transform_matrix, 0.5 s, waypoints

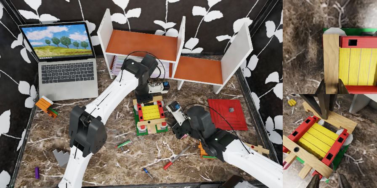R 285 -96 123, 58 50 -64, 64 -77 -1, 31. L 386 -1 118, 3 -23 -97, -99 -13 0, 18. Camera 22 40 818, 49 -2 -87, -3 -100 1
right matrix: 0.497 0.643 0.583 0.285 0.408 -0.766 0.497 -0.096 0.766 -0.009 -0.643 0.123; gripper: 0.031
left matrix: 0.130 -0.991 0.030 0.386 -0.963 -0.133 -0.232 -0.001 0.234 0.001 -0.972 0.118; gripper: 0.018

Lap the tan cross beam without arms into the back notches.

left matrix: 0.125 -0.992 0.029 0.383 -0.961 -0.128 -0.244 -0.006 0.246 0.002 -0.969 0.122; gripper: 0.003
